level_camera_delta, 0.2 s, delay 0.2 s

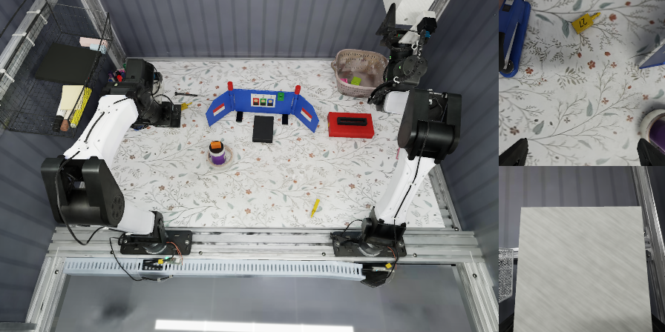R 421 487 736, 10 -58 81, 99 10 -5, 80. L -268 688 528, 1 91 42, 100 0 -4, 90. Camera 840, -1 88 47, 100 1 0

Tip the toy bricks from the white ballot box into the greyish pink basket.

R500499499501500501459 L500500500500500500501
